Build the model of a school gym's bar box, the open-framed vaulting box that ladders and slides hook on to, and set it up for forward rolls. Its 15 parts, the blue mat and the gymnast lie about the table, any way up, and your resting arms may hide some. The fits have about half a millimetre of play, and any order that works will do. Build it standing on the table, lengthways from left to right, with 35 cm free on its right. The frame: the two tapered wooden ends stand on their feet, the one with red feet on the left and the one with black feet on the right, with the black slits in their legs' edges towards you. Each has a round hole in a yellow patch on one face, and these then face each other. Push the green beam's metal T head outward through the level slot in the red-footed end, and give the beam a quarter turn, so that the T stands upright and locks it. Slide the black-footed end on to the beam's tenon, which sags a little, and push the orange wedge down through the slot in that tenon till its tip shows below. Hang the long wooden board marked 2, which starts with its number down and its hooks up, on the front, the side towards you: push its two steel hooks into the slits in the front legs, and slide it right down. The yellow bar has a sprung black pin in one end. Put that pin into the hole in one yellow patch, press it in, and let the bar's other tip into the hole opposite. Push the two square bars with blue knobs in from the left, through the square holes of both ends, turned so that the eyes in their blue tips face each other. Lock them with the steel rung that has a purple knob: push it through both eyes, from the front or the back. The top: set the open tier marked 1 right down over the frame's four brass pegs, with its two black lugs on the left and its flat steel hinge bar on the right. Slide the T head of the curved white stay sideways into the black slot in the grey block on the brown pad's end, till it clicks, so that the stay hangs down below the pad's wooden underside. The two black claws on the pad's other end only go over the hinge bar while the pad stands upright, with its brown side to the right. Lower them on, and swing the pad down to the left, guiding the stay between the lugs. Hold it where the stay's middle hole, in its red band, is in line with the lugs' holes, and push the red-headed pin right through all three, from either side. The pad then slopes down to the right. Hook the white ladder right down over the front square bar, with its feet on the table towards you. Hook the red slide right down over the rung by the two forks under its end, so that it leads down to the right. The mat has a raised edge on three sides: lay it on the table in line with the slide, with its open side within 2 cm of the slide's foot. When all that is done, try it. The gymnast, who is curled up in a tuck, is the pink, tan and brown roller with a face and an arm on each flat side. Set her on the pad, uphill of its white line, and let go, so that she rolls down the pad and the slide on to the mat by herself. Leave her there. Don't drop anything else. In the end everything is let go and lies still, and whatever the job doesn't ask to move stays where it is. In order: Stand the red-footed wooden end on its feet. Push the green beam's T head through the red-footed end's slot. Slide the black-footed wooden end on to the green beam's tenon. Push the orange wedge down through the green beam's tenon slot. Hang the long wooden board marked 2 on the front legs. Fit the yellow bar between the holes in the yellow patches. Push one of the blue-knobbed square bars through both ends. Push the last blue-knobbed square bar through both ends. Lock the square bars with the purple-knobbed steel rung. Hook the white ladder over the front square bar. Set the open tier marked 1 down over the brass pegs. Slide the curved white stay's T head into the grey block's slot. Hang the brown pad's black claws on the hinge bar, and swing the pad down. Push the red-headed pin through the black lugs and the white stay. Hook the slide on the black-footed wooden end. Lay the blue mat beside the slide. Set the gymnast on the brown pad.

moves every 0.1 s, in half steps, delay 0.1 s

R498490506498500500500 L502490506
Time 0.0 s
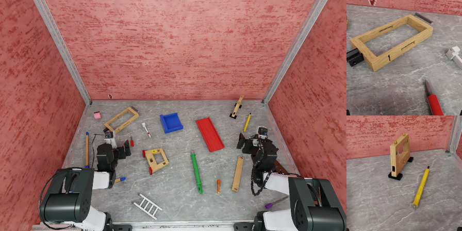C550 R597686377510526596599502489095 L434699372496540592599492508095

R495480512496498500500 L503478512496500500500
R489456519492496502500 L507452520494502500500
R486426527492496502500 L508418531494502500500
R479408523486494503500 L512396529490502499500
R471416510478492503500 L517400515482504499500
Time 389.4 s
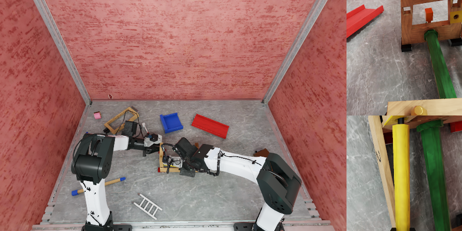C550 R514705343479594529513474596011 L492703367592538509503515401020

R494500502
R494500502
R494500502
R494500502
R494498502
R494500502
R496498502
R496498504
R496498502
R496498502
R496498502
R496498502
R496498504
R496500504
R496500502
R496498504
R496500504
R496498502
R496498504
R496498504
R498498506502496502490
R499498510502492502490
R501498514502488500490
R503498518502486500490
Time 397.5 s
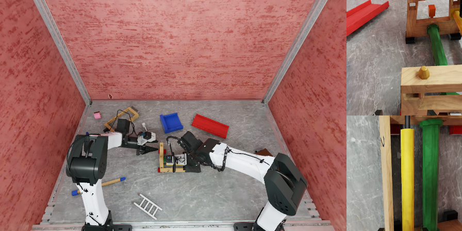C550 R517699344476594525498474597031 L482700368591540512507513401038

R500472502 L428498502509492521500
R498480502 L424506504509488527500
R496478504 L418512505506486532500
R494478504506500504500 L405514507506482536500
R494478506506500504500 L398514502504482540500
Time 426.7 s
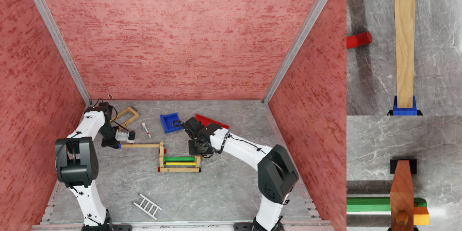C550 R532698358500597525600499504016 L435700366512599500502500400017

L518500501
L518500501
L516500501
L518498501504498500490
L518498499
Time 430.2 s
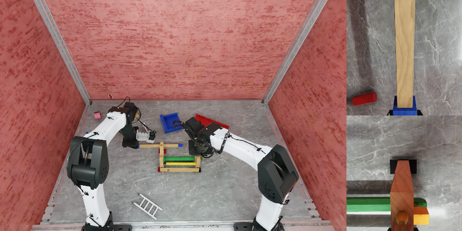C550 R532698358500597525600499504016 L457700366512599500503500400017

L518498497
L518498499
L518498499
L516500499
L518500499
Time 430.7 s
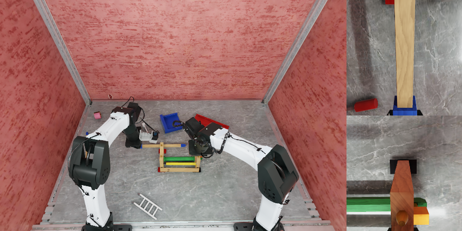C550 R532698358500597525600499504016 L461700366512599501503501400017

L518500499
L518500501
L518500499500500498490
L518500499
L518500499
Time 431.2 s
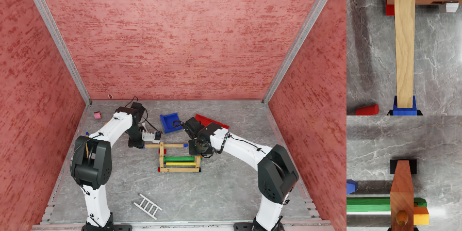C550 R532698358500597525600499504016 L464700366512599502503501400017

L522500499
L524500499
L522500499
L520500499
L520500499
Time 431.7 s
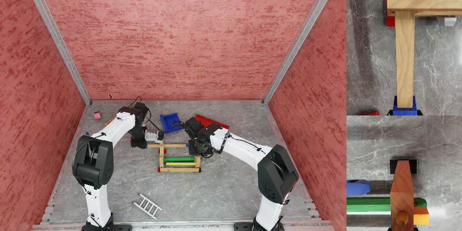C550 R532698358500597525600499504016 L467700366512599502503501400017

L520500499
L514500499
L508500498
L504500498
hold
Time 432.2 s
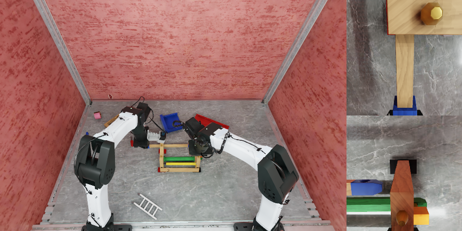C550 R532698358500597525600499504016 L470700366512599502503501400017

hold
hold
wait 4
L504500498
L506500500
L510500501
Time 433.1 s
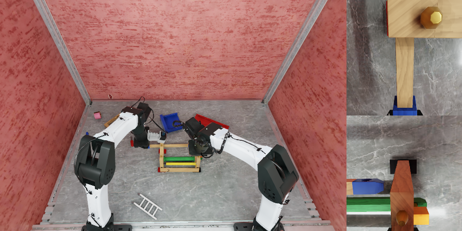C550 R532698358500597525600499504016 L470700366512599502503501400017

L512500501500502498490
L512500503
L512500503
L514500503
L514500501
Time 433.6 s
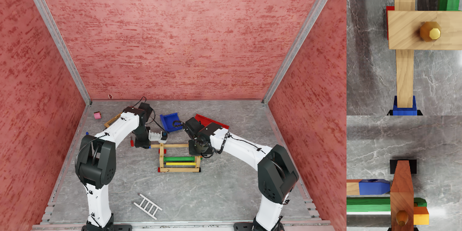C550 R532698358500597525600499504016 L471700366512599502503501400017

L514500501
L512500503
L514500503
L518500501
L520500501
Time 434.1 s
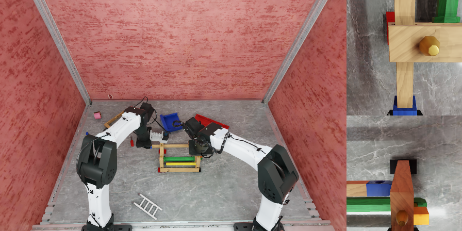C550 R532698358500597525600499504016 L473700366512599501503501400017

L522500501
L518500501
L518500503
L516500503
L516500503
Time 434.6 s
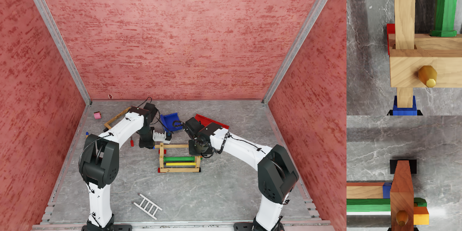C550 R532698358500597525600499504016 L476700366512599501502501400017

L516500503
L516500503
L514500503
L516500503
L516500503
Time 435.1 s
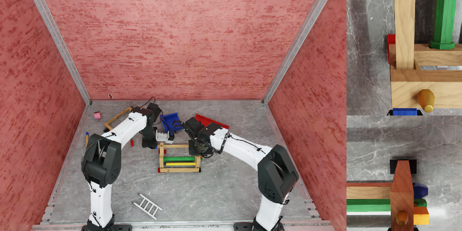C550 R532698358500597525600499504016 L479700366513599501502501400017

L514500503
L516498503
L516500503
L514500503
L508500502
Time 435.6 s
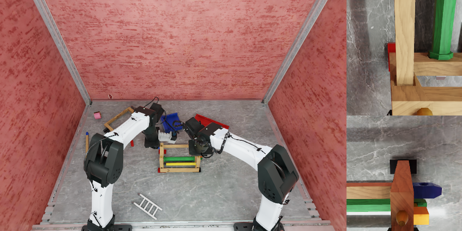C550 R532698358500597525600499504016 L482700366513599501502501400017

L504500504
L504500504
L502500504
L502500504
L502500504
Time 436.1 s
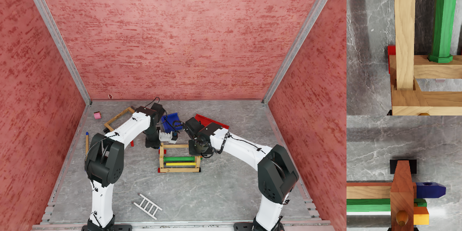C550 R532698358500597525600499504016 L483700366513599501503500400017

L502500504
L502500504
L502500504
L502500504
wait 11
L500500500500500500514
L498498498498500500509
L496498496498502502508
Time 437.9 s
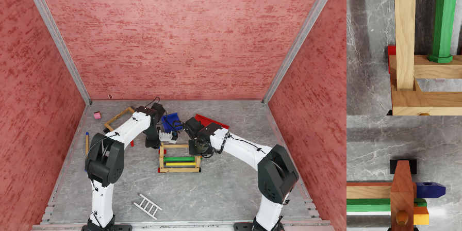C550 R532698358500597525600499504016 L483700366513599501503501400022

L491498487496502504500
L489498483494502504500
L489500483494502504500
L489494483494502504500
L489490483494502504500
L487474485494502504500
L483460485494502504500
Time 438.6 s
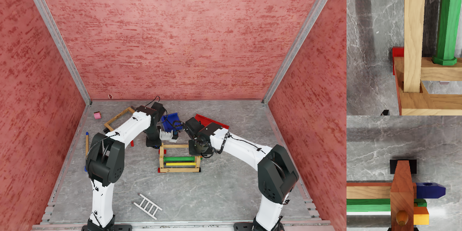C550 R532698358500597525600499504016 L484699367513599502503501400026

L475450485494500504500
L467446484494496504500
L447452483494486504500
L425458486494476504500
L405468487494464502500
